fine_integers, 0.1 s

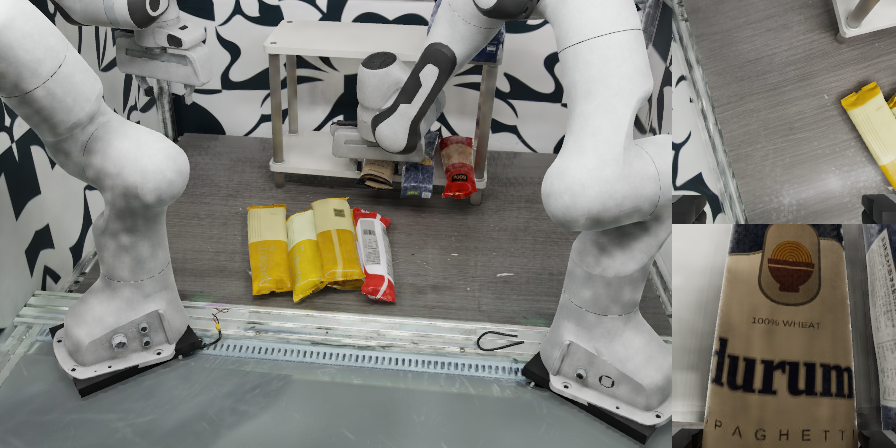R 510 2 86, 25 -1 -97, -2 -100 0, 75. L 384 419 292, 1 0 -100, -30 -96 -1, 77. Camera -879 -59 826, 84 9 -54, 11 -99 0
51013,190,8594,31106,-378,4023,7451,38351,41890,29241,-31019,4703,-204,7718

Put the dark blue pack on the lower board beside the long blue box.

50886,244,8619,31102,-354,4013,7800,38354,41881,29254,-31016,4686,-205,7790
